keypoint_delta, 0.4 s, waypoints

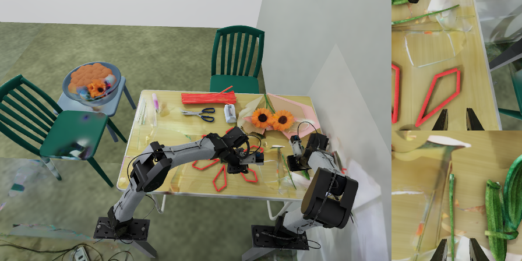R 430 925 463, 2 93 38, 99 -7 10, 25. L 204 876 413, 61 79 -10, -17 0 -99, 21. Camera 985, 0 82 57, 100 1 0

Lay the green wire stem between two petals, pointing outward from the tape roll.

R499506498504501497495502497 L446457492508501525492500535
